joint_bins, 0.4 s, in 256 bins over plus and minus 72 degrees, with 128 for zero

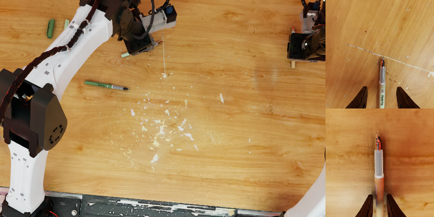R joints -6 130 104 -49 -1 -6, 492 -350 15, 24 -1 -97, 1 -100 1, 21. L joints -22 138 120 -58 13 40, 475 74 43, 15 -30 -94, -90 -44 0, 44. Camera 157 -4 754, 18 2 -98, 9 -100 0

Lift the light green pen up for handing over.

128 127 131 124 128 128 53 128 130 129 128 129 129 124
